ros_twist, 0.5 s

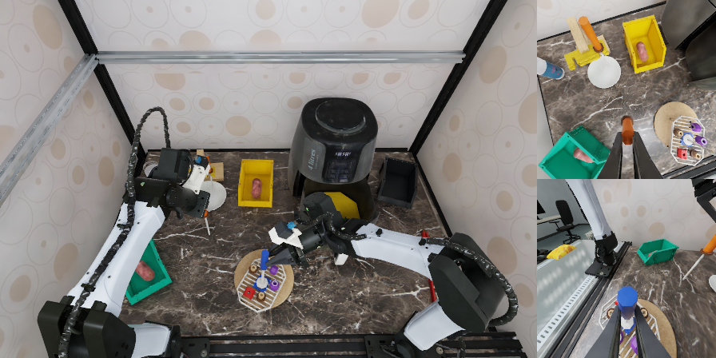R 186 48 179, -30 90 -31, 95 29 -8, 18. L 324 230 234, 49 -17 -85, -33 -94 -1, 14. Camera -121 58 884, 63 -2 -78, -2 -100 1

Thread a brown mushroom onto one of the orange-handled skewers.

right_twist: {linear: {x: 0.000, y: 0.001, z: -0.001}, angular: {x: 0.00, y: -0.01, z: 0.01}}
right_gripper: {position: 0.000}
left_twist: {linear: {x: 0.000, y: 0.000, z: 0.000}, angular: {x: 0.00, y: 0.00, z: 0.00}}
left_gripper: {position: 0.000}
